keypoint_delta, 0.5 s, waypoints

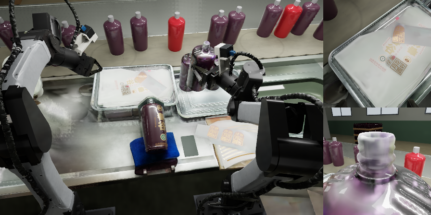R 144 475 547, -62 -1 78, 78 -1 62, 80. L -238 496 554, 41 73 54, 81 -3 -58, 61. Camera 711, 1 80 60, 100 -1 0

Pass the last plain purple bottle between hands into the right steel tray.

R517587503535504528473508476 L433550499512497500482494515
